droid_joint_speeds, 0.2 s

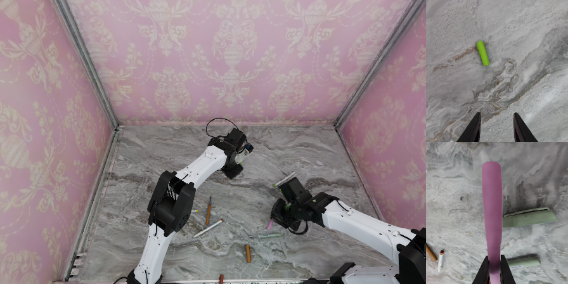R joints 33 78 43 -35 -7 68, 227 -137 53, 22 29 -93, -52 -78 -36, 10. L joints -35 126 108 -52 1 19, 417 12 79, 28 -21 -94, -79 -61 -10, 34. Camera -93 111 891, 63 -3 -78, -2 -100 2

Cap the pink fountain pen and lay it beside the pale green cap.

[-0.05, 0.23, 0.31, -0.41, 0.27, 0.50, 0.96, 0.03, 0.35, 0.47, 0.02, -0.06, -0.51, 0.64]
